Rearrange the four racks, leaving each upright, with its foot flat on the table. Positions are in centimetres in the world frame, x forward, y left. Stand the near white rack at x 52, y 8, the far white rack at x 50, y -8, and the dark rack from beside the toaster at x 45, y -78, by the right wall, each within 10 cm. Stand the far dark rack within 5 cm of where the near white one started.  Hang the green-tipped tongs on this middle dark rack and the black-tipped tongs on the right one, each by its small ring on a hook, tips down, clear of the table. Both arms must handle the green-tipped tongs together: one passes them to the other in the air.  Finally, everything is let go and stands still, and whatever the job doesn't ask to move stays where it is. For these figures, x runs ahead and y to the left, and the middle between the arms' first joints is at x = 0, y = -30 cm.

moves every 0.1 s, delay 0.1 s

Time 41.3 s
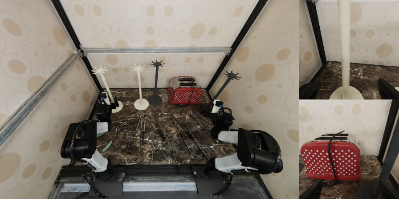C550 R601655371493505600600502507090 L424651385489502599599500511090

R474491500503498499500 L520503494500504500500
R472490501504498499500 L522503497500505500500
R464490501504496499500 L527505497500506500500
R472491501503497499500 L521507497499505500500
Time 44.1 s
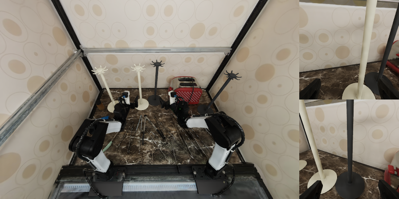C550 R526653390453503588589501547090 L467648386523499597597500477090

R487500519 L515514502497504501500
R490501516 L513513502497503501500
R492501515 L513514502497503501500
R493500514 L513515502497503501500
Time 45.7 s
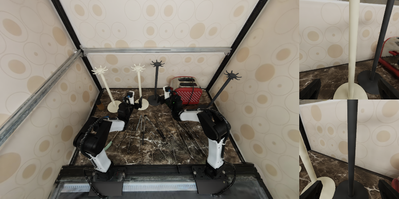C550 R520653400454504589589500546090 L473652387528501596596500472090

R501498502 L502501500
R500498501
hold
hold
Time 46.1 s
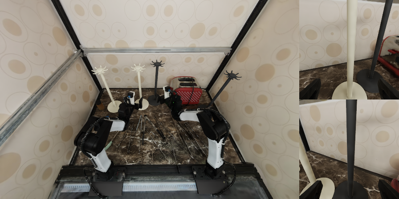C550 R520653400455503589589500545090 L474652387529502596596500471090

hold
R496499508501499500470 L503500508500500500470
R492499516501499500470 L506500517500500500470
R487500527500499500484 L510500527500499500484
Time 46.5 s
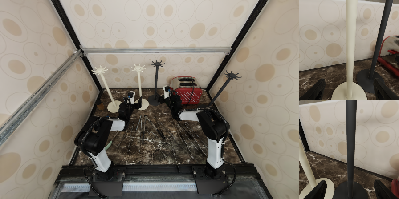C550 R519652403455502589589500545061 L475651390529501596596499471061

R486502529 L511502529
R487505527 L509504527
R489508522497499499500 L505505523
R491510517497499498500 L502506519
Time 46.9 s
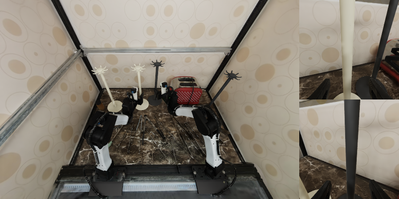C550 R514651412455499589589500545061 L479651399530499595595499470061

R493510514497499498500 L501506516
R494508511497499498500 L501506513
R495506509497499499500 L500506511
R497505506 L498505507
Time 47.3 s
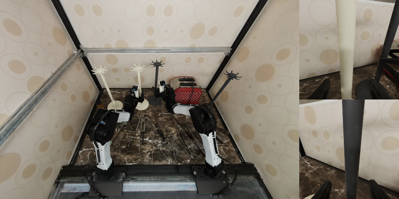C550 R512652416455501589589500545061 L481651403530500595595499470061

R498506506 L498505506
R497506507 L499504507
R496506508 L499504509
R497506507 L499504509
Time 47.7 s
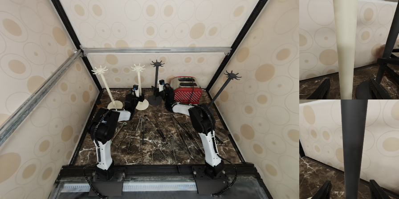C550 R511652419455501589589500545061 L482651405530500595595499470061

R498506504 L498505506
R499506502 L497505503
R500506501 L497505501
R501505501 L497504501
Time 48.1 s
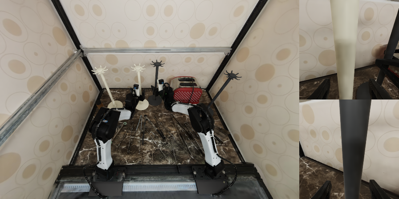C550 R510652419455501589589500545061 L482651407530500595595499470061

R501505501 L497504501
R500504501 L497504501
R499503500 L497504501
L497503501
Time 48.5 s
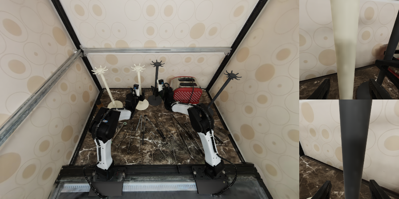C550 R510653420455503589589500545061 L482652407530501595595499470061

L498502501
L498501500
hold
hold
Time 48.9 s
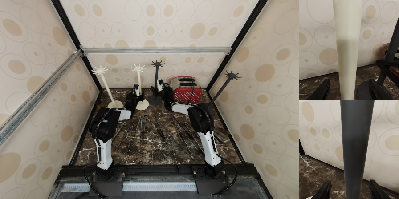C550 R510654419454503589589500546061 L481652407529502596596500471061

hold
R500499500500500500460 L499500500500500500460
R501499500500500500460 L499500500500500500460
R500499500500500500460 L499500500500501500460
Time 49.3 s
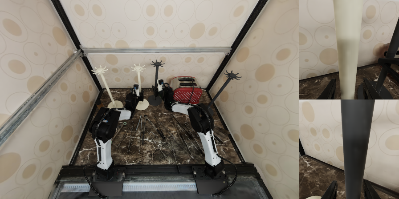C550 R510654420454503589589500546022 L481652407528502596596500472022

R499500500500500500478 L500500500500501500479
R500500500500500500482 L502500499500501500482
R500499500500500500483 L503500499500501500482
R500499500500500500483 L502500499500501500482
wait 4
R501492500 L501493500
R500485500 L501485500
R500472500 L501472500
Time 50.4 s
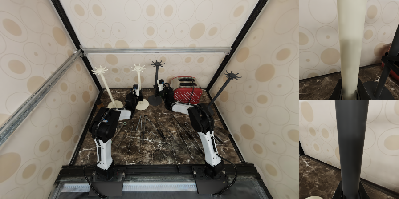C550 R511654420454504589589500546019 L481652407528502596596500472019

R501459499 L501459499
R501452498 L500453498
R502447497503500501490 L500447497503501499490
R503448496505500502490 L499449498507500498490
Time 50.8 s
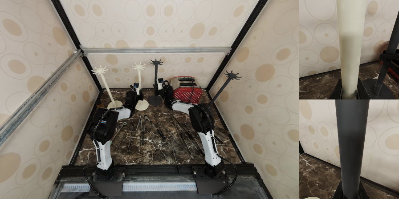C550 R510653421455510589589500546018 L481651407529510595596500471019

R503449495507500503490 L499450499509500497490
R503449495508500504490 L498450499511499497490
R503449495509500504490 L498450499511499497490
R503449495509500504490 L498450498511499497490
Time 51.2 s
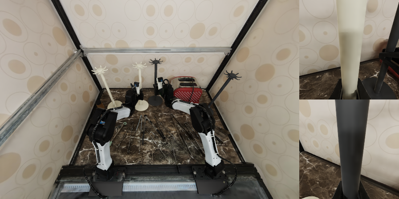C550 R510653421455512588589500546018 L482651407529512595596500470019

R503449496509500505490 L498450498512499497490
R503450496510500505490 L498451499512499496490
R502452497511500505490 L498454500513499496490
R501454498511500506490 L499460501512499496490
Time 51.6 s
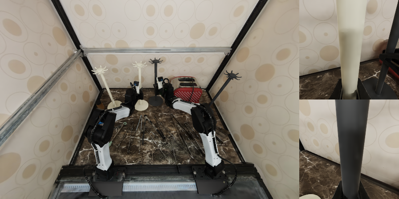C550 R511650420455514588589501546018 L481647407529511595596500470019

R501461499510500505490 L499470501510499497490
R500471500509500504490 L499480502507499498490
R499482501507500503490 L499490501504499499490
R499491501504500502490 L500496501
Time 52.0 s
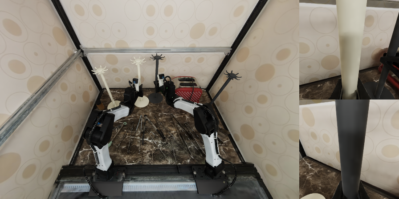C550 R511642420454506589589500546018 L481639407529503596596500471019

R499495502503500501490
R499497502
R499498501
L501502500
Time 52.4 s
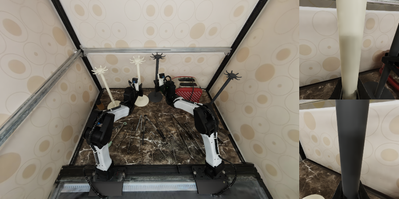C550 R511640420454504589589500546018 L481638407528502596596500472019

R500504501 L501503500
R500507501 L501502500
R500509501 L501503500
R499509501 L501503500
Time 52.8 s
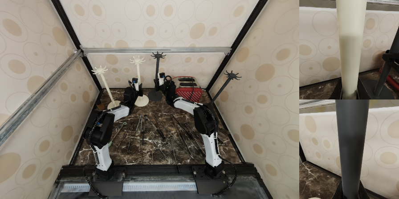C550 R511638420454502589589500546018 L481638407528502596596500472019

R500508501 L501503500
R500508501 L501502500
R504509491498498499490 L493503496500499500490
R508509481498496499490 L484503492
R514510467498494499490 L473504486500496500490
R518506457498492499490 L465502481500494500490
R519498460499492500490 L462496482502493499490
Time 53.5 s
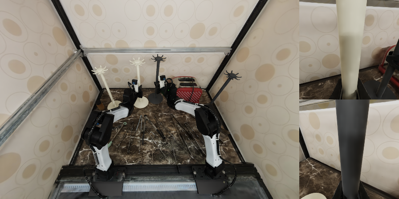C550 R513644412450507586586500550018 L478641404528505596596500472019

R521487461503492502490 L461494482503492499490
R522482460505492503490 L462499481502492499490
R520483461505492503490 L466505482500493500490
R519489459504491502490 L469514485499494500490
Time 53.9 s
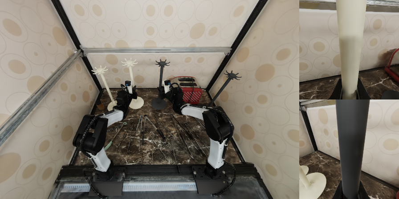C550 R518644402444507583583501556018 L468638400523501597597500477019

R518495458503490502490 L472519487499494500490
R516500462502491501490 L477520488499495500490
R512510470501493501490 L485524491499497500490
R508516479501495501490 L490522493
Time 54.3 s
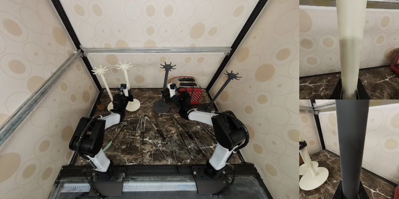C550 R524642390437504578578501563018 L460643396517502598598500483019

R505517484501497500490 L493519496
R505519489 L495522497
R504518493 L495529499497498500490
R504520496 L495535499495498501490
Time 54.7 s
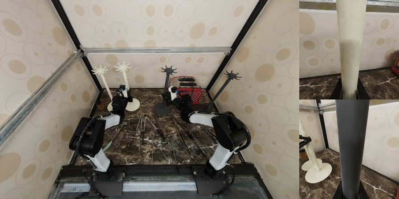C550 R524645387435503576576501565018 L460641396517497598599500483019

R504524497 L495537499494499501490
R504529498497500499490 L495537498494498501490
R504534498495500498490 L495535498494498501490
R504535498495500498490 L495532498495498501490
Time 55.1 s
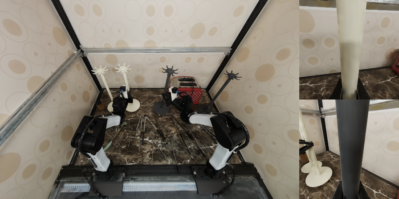C550 R524644387434499575575500566018 L460644396517497598599500483019

R504534498495501498490 L495532498495499501490
R504533497495501498490 L495532498495498501490
R505529497495501498490 L495531498495498501490
R505526497496501498490 L495529498494498501490
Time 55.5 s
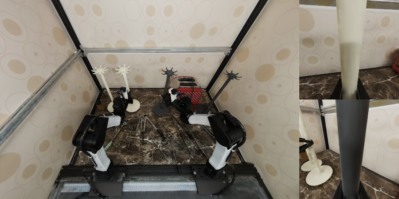C550 R524647387434499575575500566018 L460646396517497598599500483019

R504525498496501498490 L495528498494499501490
R504525498495501498490 L495527497494498501490
R504526498495501498490 L495527497494498501490
R504526498495501498490 L495525498494499501490
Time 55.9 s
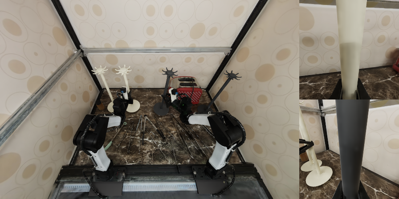C550 R524647387434498575575499566018 L460647396517498598599500483019

R504524498495501498490 L496518499496499500490
R503517499496501498490 L497507500
R503506500 L498503500
L499503500
